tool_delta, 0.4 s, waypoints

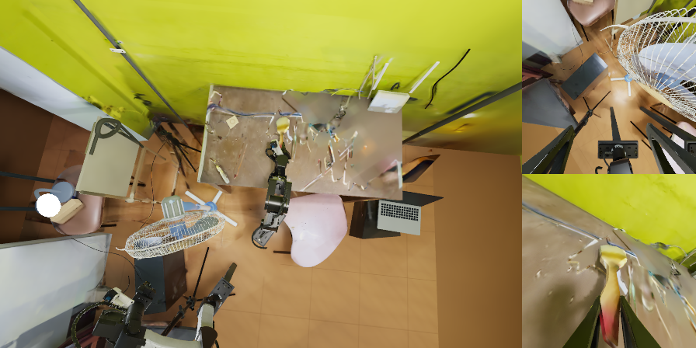R 107 1192 375, 9 37 92, 90 -43 8, 26. L -485 946 -316, -36 90 26, 58 0 81, 93. Camera 1254, 0 98 17, 100 0 0

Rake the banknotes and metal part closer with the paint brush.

R463485492500476492495 L500500500
